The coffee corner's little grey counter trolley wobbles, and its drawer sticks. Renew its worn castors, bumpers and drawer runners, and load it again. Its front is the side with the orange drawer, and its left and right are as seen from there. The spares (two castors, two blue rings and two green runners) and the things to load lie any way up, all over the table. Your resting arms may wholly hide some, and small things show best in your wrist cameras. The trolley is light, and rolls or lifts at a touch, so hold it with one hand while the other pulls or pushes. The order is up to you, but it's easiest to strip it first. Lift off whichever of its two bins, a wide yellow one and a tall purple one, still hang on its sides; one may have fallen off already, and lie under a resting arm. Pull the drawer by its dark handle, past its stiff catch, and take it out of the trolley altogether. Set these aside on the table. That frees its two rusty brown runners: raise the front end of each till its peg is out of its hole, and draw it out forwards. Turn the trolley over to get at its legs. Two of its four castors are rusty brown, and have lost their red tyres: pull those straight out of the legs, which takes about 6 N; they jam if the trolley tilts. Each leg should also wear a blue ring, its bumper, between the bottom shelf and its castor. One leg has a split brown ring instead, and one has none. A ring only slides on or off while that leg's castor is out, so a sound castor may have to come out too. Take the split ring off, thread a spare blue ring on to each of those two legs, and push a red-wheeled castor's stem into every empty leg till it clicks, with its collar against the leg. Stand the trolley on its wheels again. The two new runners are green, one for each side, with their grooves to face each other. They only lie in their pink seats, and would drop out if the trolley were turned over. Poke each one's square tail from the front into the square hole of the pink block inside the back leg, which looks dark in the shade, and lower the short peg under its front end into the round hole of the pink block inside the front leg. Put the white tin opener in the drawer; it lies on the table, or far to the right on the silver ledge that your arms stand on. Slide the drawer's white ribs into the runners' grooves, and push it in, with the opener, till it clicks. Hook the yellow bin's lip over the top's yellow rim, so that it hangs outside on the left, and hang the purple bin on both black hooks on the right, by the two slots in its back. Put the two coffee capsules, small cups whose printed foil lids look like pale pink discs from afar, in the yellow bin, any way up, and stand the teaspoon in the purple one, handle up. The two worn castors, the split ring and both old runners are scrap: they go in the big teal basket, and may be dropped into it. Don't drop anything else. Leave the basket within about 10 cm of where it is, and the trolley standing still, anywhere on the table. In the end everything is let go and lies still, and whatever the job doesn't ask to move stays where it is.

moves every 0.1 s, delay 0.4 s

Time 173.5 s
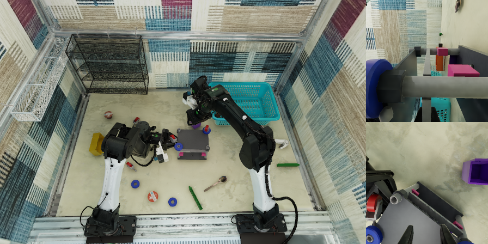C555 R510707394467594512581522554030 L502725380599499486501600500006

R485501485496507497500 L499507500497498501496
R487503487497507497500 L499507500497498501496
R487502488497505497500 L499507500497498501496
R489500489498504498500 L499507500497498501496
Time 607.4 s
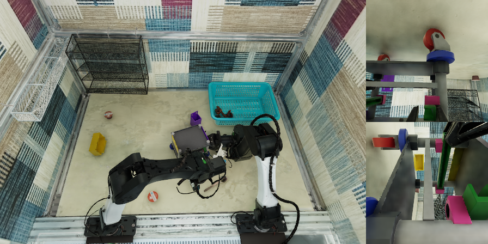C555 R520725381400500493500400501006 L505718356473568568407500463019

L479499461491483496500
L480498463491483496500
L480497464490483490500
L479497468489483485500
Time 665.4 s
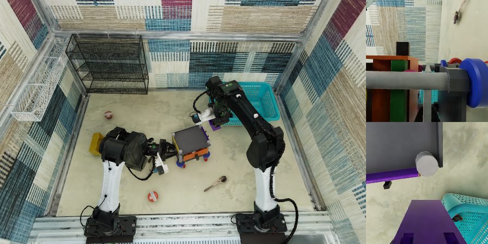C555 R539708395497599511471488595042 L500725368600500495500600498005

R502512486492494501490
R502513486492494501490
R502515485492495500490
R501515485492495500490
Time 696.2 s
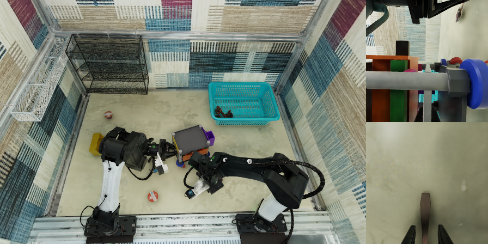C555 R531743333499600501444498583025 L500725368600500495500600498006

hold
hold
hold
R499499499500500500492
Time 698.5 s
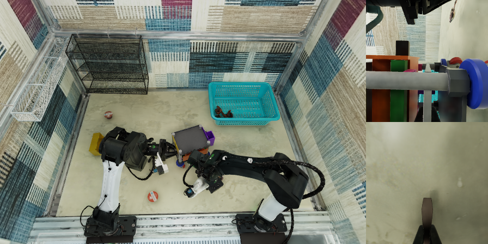C555 R531736335496600499448498586007 L500725368600500495500600498006

R494453521495503529493
R493452520496503530493
R492450521497503531493
R492450520497504531493
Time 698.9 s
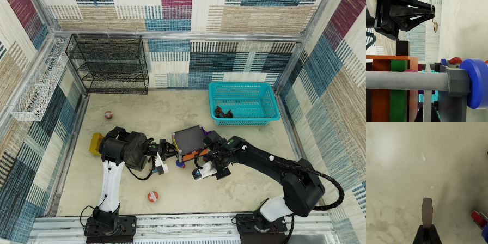C555 R533725344473596496461493592007 L500725368600500495500600498006

R492449520497504531494
R492449521497504532494
R492450522497505532494
R492453522496505532493
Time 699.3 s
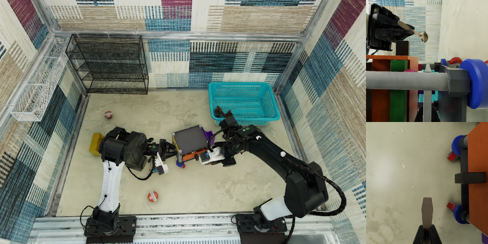C555 R534714352450586495472489596007 L500725368600500495500600498006

R493455523496505532493
R493454524497506532494
R494455526497507533493
R495455528497507533493
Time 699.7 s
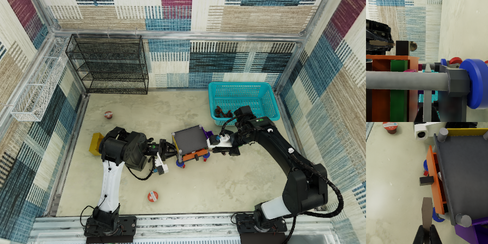C555 R534702360428570498485487598007 L500725368600500495500600498006

R496459530498507533494
R498463530498507533494
R499474528498507532494
R500482525498506529494
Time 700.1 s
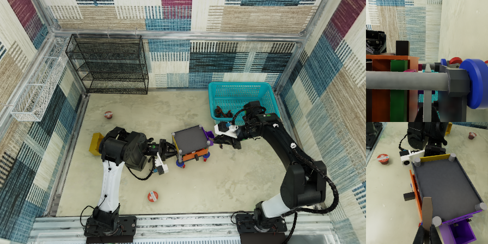C555 R533692367413549502497490599007 L500725368600500495500600498006

R500481521502504525494
R501476518506503520494
R502477515508502517494
R503482511508501513494
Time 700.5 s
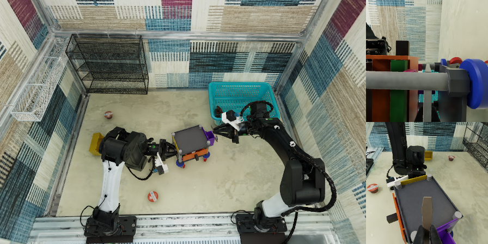C555 R533691375404525510511501599007 L500725368600500495500600498006

R503487510507501511494
R504488508507501509494
R504490507507501508494
R505491505507501507494
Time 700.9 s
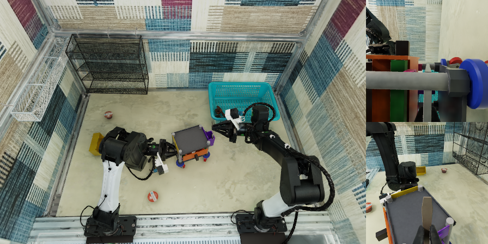C555 R532690380402510515516505599007 L500725368600500495500600498006

R505489503508501505494
R505489500508501503494
R504489500508501502494
R504492500506501501494
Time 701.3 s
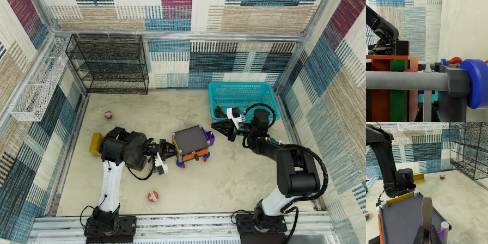C555 R532691382401502516516508598007 L500725368600500495500600498006

R504494500505501501494
R504496500504501500494
R502497500504501500494
hold
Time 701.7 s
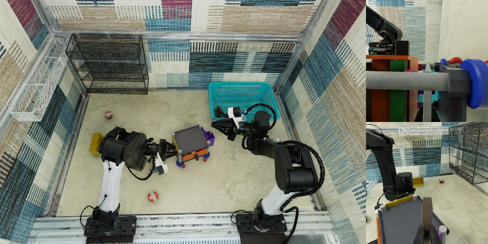C555 R532689383401499516516505599007 L500725368600500495500600498006

hold
hold
hold
hold
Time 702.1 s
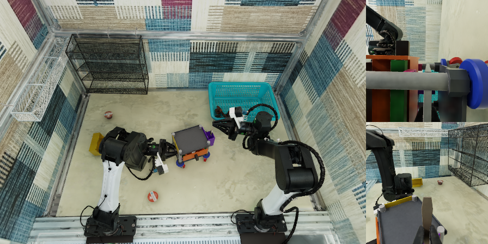C555 R533688383401499517517503599007 L500725368600500495500600498006

R497506501
R493512502
R493522503
R494529504
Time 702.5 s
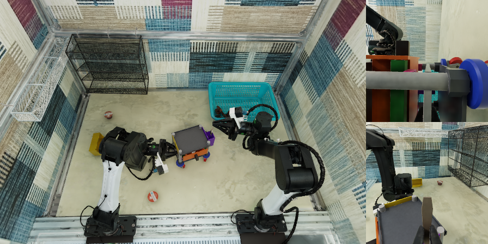C555 R533688383401498517517502599007 L500725368600500495500600498006

R495532503
R496527502
R496518501
R496514501
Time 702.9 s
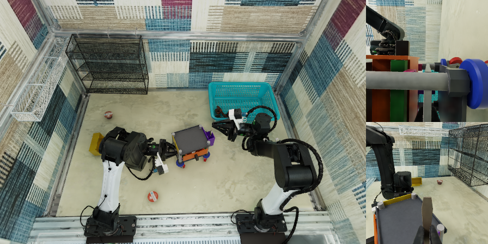C555 R533693383401499517517502599007 L500725368600500495500600498006

R496512501
R496513501
R496513501
R496510501
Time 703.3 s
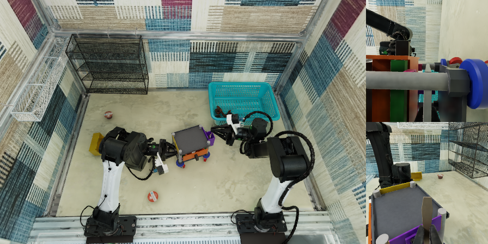C555 R533701383401499517517502599007 L500725368600500495500600498006

R496509501
R496510501
R496512501
R496511501
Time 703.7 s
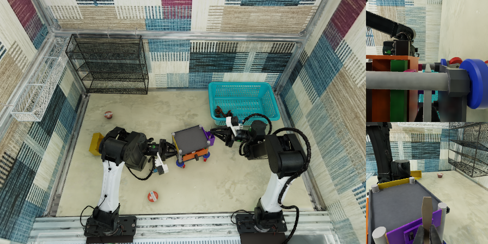C555 R532704383401499517517501599007 L500725368600500495500600498006

R496508501
R496505501
R496504501
R496505501
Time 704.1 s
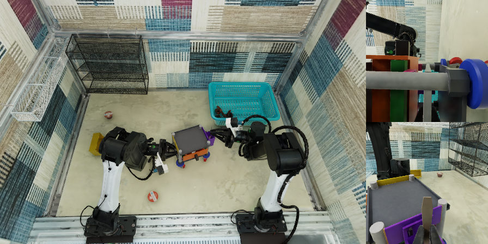C555 R532706383401499517517501599007 L500725368600500495500600498006

R497504501
R498502501
hold
hold
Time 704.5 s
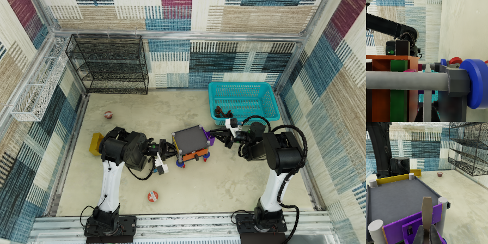C555 R532706383401498517517501599007 L500725368600500495500600498006

hold
hold
R500500500499499500514
R500500500499499500514
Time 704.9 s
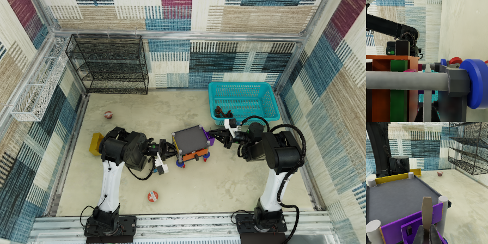C555 R531707383402499517517501599007 L500725368600500495500600498006

R500500500500499500511
hold
hold
hold
R511497499
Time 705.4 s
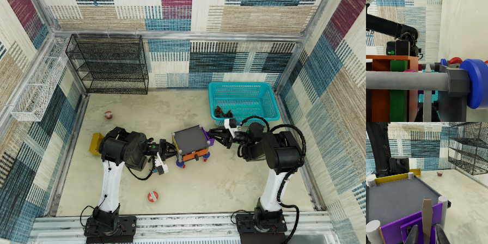C555 R531707383402499517517501598020 L500725368600500495500600498006

R519495498
R520494497500500500500
R522493497
R518492494
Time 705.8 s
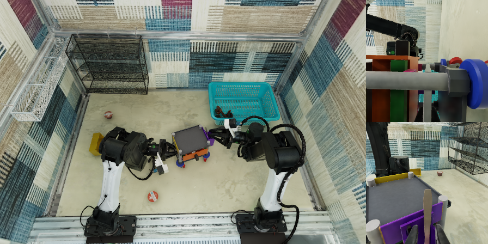C555 R531707383401499517517501599020 L500725368600500495500600498006

R517491492
R512492492
R510492492
R510491492
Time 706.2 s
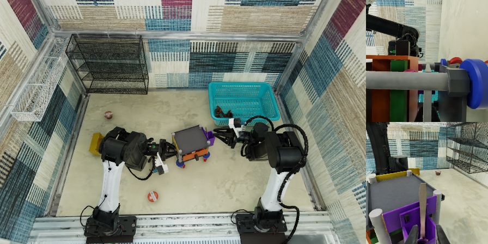C555 R537707384402499518518501598020 L500725368600500495500600498006

R511491493
R512491493
R512491493
R510492493
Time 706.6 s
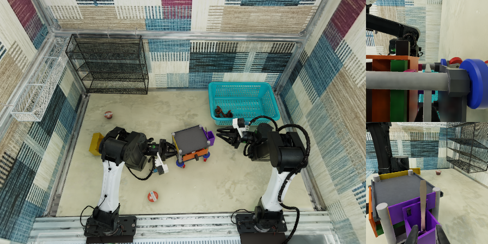C555 R540706383402498517517502599020 L500725368600500495500600498006

R507494494
R504495495
R503497496
R503497496
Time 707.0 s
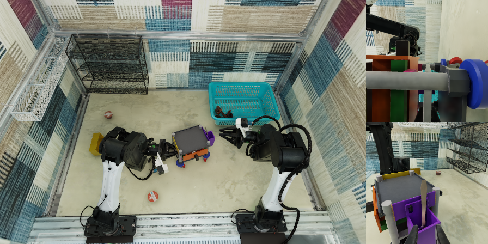C555 R543705382401498517517501599020 L500725368600500495500600498006

R503498497
R503497497
R502496498
R501496499
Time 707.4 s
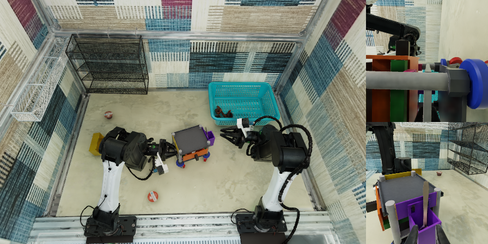C555 R544704382401498516516500599020 L500725368600500495500600498006

R500497500
hold
hold
hold
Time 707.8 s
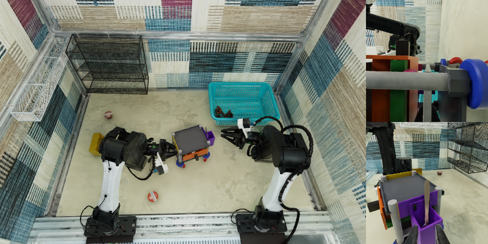C555 R544704381401498516516502599020 L500725368600500495500600498006

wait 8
L500500500500500500516
L500500501500500500516
L500500501500500500513
hold
hold
hold
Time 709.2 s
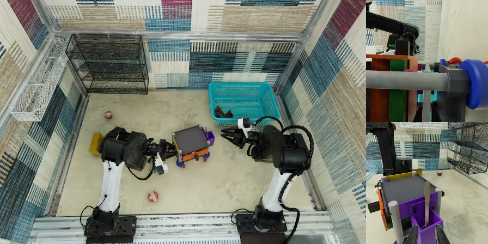C555 R544704381401498516516502599020 L500726368600500495499600496019

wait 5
L494500503501498500500
L488500505500496500500
L483500507500494500500
L481499507500494500500
L481497505501494500500
L483495504502494500500
L484494503502495500500
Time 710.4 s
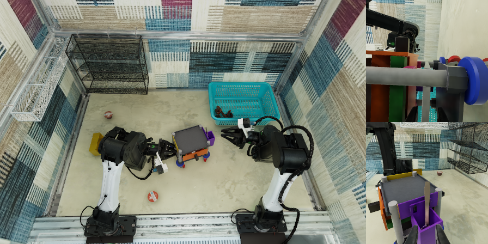C555 R544704381401498516516502599020 L498726370600501498499600494020

L486494503502495500500
L488494503502496500500
L489494503502496500500
L489494503502496500500
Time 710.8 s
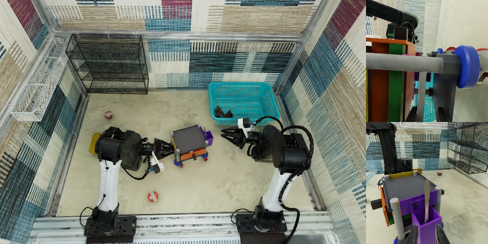C555 R544704381401498516516502599020 L493727372600501504499600492021

L488494503502496500500
L490494502502496500500
L493494501502497500500
L496494500502498500500
